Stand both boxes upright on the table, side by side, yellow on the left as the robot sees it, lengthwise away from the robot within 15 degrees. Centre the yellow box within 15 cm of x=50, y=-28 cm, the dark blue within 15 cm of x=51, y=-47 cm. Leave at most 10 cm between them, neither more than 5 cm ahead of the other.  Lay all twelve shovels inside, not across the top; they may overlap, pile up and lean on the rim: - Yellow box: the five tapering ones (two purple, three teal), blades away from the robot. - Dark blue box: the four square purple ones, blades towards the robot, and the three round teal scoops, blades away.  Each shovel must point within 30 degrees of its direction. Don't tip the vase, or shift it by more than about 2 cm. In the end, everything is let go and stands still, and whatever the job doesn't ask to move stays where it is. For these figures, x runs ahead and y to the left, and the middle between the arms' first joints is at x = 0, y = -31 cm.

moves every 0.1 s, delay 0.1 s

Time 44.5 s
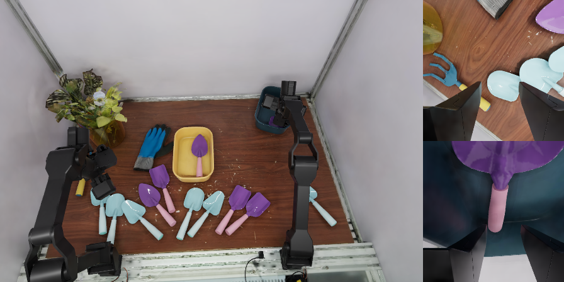C557 R587731442518574564407493535035 L407702343495595530555528421037

R500495499
R500488499501500500500
R505474495505500502500
R511462491508499503500
R520470483505498509500
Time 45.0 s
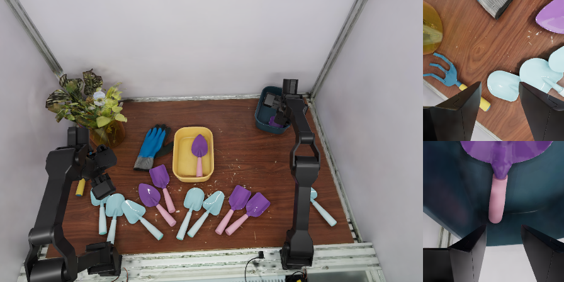C557 R588724441517572567407490534035 L407702343495595530555528421037

R526483478501497514500
R519499483498498512500
R511507490496499506500
R502506497497499502500
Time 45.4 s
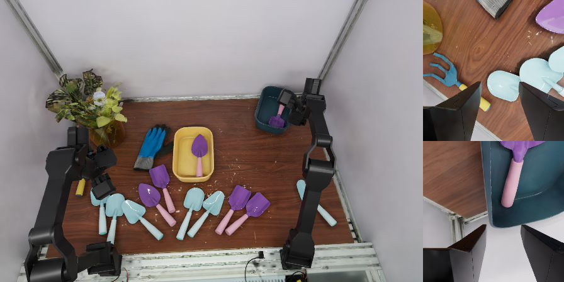C557 R597718435505573568409476533035 L407702343495595530555528421037

hold
hold
hold
hold
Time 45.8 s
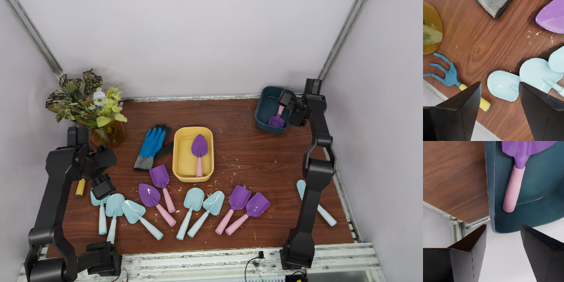C557 R597720434504575566409475533035 L407702343495595530555528421037

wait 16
R499505501
R499510501
R500519501
R500527502500499500500
R500526501
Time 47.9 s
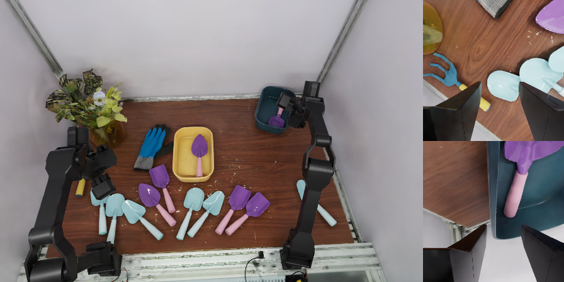C557 R597724435504574567409475533035 L407702343495595530555528421037

R500522501
R500514501
R500508501
R500506500499500500466
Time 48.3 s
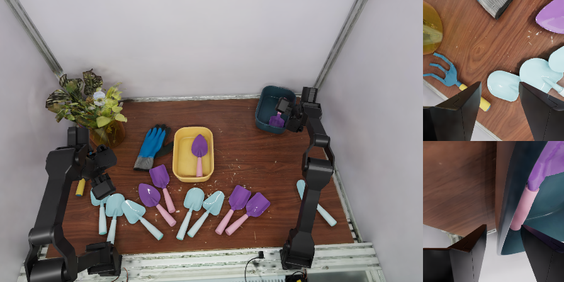C557 R597730435503574567409475532035 L407702343495595530555528421037

R499506499499500500466
R498506499499499500480
R498506499499499500495
R499505499499500500495
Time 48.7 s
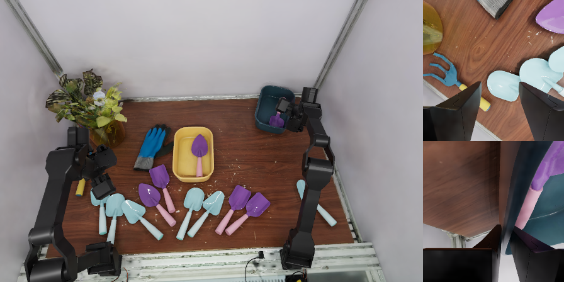C557 R597730435504573568408475532006 L407702343495595530555528421037

R499506499499500500495
R499506499
R498506499
R499506499
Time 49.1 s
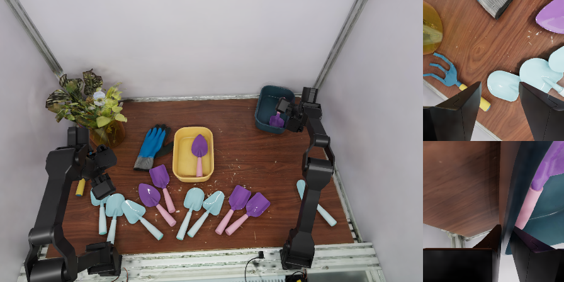C557 R597730435503573568408475531006 L407702343495595530555528421037

R499506499
R499505499
R499505499
R499506499
R499506499
R499505499
R499501499
R498498498
R496486496
R494476493
R483475483500498500495
R473480474501496500495
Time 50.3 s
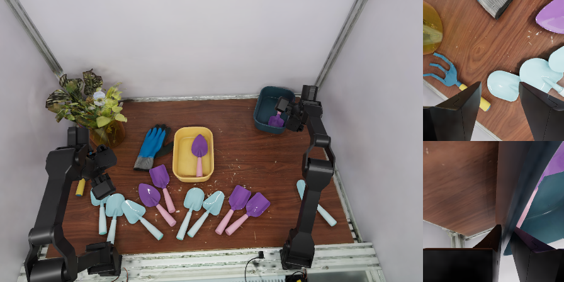C557 R595726432503575566408476531006 L407702343495595530555528421037

R465493467500494500495
R463499464500492500495
R463502463500491500495
R463502463500491500495
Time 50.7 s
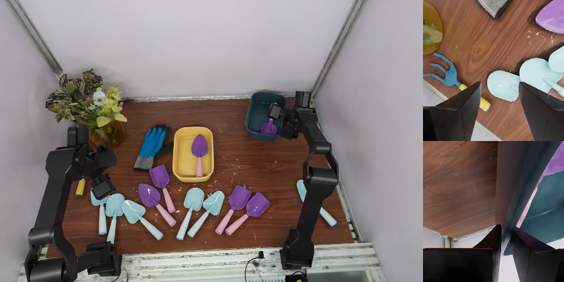C557 R582722419497575566406476523006 L407702343495595530555528421037

R463503463500491500495
R462503463500491500495
R462504463500491500495
R463505464501491500495
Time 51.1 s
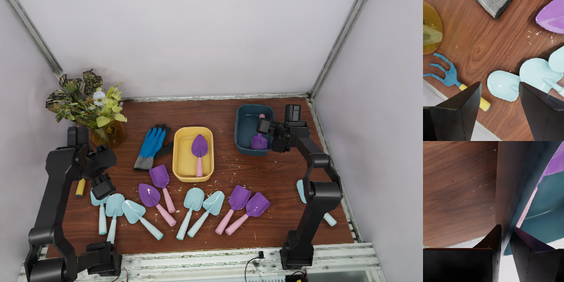C557 R567723403489575565404476511006 L407702343495595530555528421037

R465508466501492500495
R467509468500493500495
R472510473500495501495
R476511477500496501495
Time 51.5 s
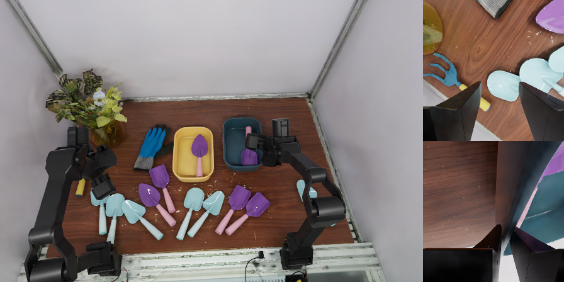C557 R554726389482575563403476500006 L407702343495595530555528421037

R484513484
R489514489
R494511494
R497507498
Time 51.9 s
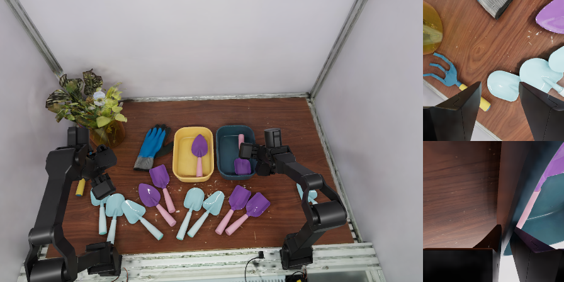C557 R548730383480575564403476498006 L407702343495595530555528421037

R499505498500499500523
R499505498499499500523
R500505498499500500519
R500503499
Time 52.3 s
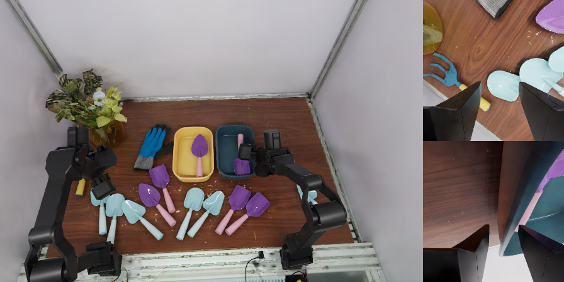C557 R547731383479574565403475497029 L407702343495595530555528421037

R500504498
R500504498
R500504498
R500504498
R500504498
R500504498
R500498497
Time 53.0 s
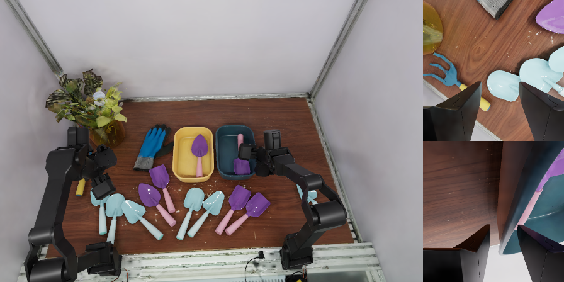C557 R547730384479573565403475497028 L407702343495595530555528421037

R499491497
R496476492497500501500
R495463488497501502500
R484472466489504505500
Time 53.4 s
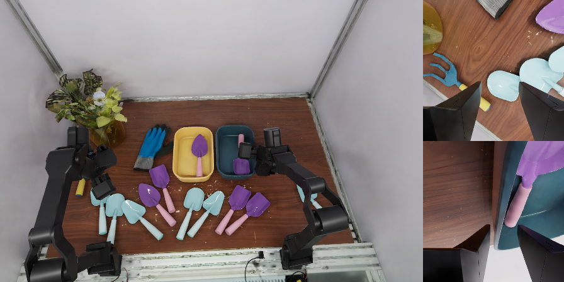C557 R546725381479575562403475498028 L407702343495595530555528421037

R475486447482506508500
R470497436475510508500
R470502435472513506500
R469505434470515502500
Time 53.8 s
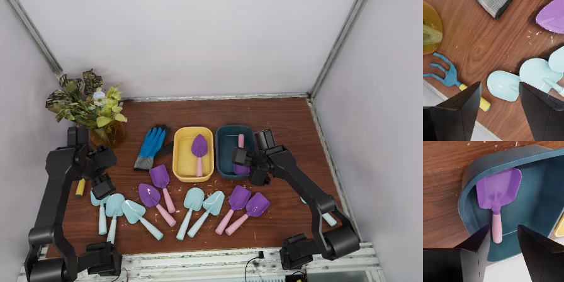C557 R537719360478588543406469515028 L407702343495595530555528421037

R469505434471516499500
R469507434474517495500
R470509434477517491500
R474512444484512491500
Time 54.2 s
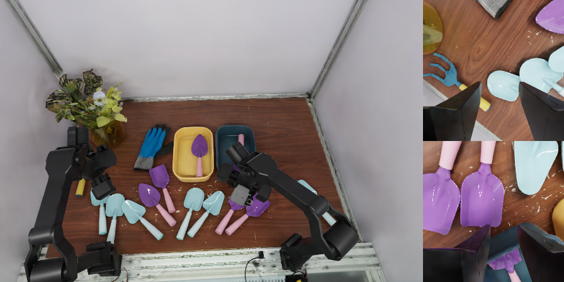C557 R525721333489599511412485545028 L407702343495595530555528421037

R478514454490509492500
R487514472496505495500
R493513485498502498500
R499508496
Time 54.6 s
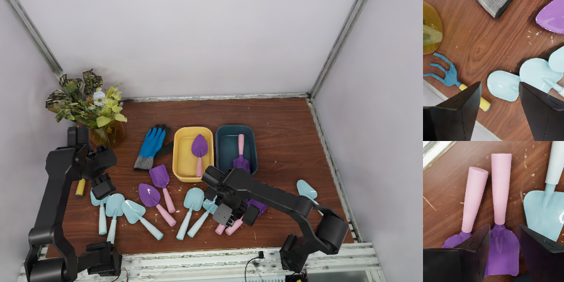C557 R518725317500600499417500556028 L407702343495595530555528421037

R500503499
hold
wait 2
R500506500
R500512501
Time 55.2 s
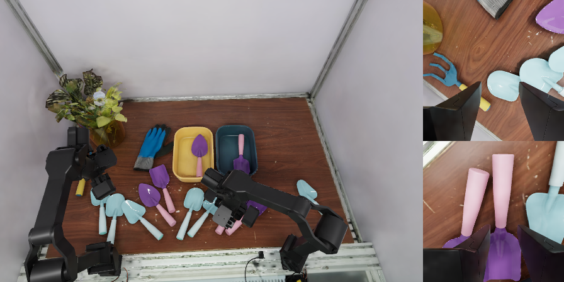C557 R518727316500600499417501556028 L407702343495595530555528421037

R500522502
R499529503
R500529501
R500524501
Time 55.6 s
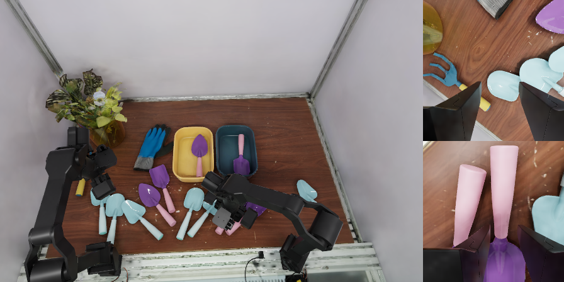C557 R518736317500600499417501556028 L407702343495595530555528421037

R500515501
R500509500
R500504500500499500472
R500502500500499500473
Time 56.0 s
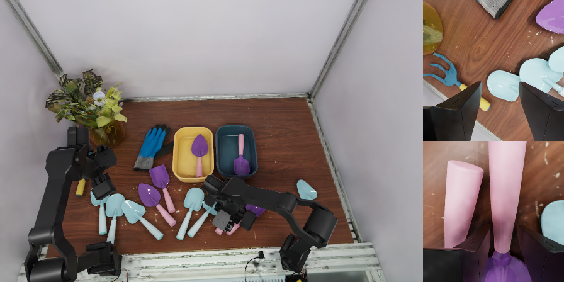C557 R518741317500600499417501556022 L407702343495595530555528421037

R500501500500500500484
R500501500500500500485
R500501500500500499485
R500501500500500499485
R500494500
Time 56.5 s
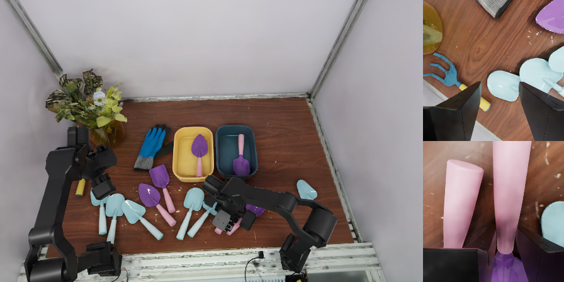C557 R518742317500600499417501555016 L407702343495595530555528421037

R500487500
R502470503500503500490
R504456506500506500490
R508451525502522501490
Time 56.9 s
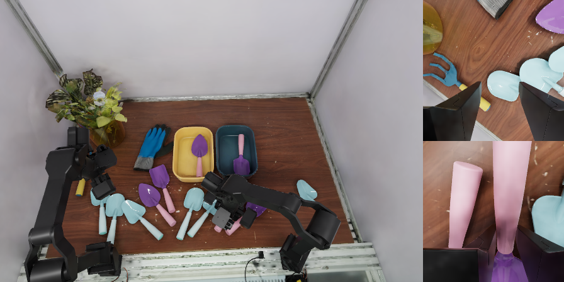C557 R518734318500600500418501557016 L407702343495595530555528421037

R511454541502536501490
R513469551502548501490
R513483549502553501490
R512494547503555501490
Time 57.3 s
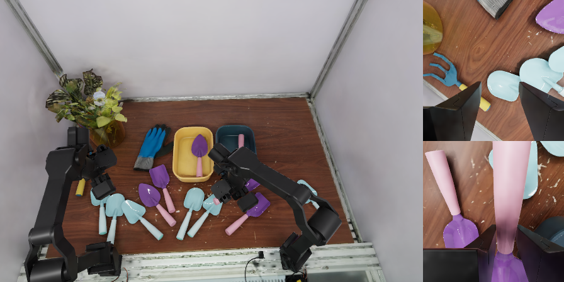C557 R522719334500600502457499590016 L407702343495595530555528421037

R511497545503555501490
R510499544503555502490
R510499543503555503490
R511500543504556503490
